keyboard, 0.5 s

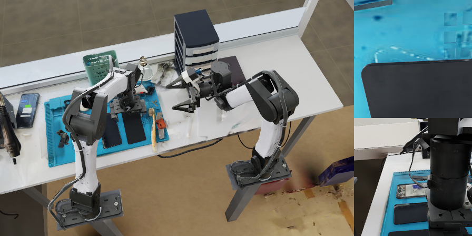R -16 932 638, -97 3 -23, -22 7 97, 91. L -189 1088 648, -1 100 -3, 97 2 23, 90. Camera 1106, 0 86 51, 100 0 0

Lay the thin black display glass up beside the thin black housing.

R> d43 r13 w9 i3 e6 l7 L> d4 r50 w5 i5 l1
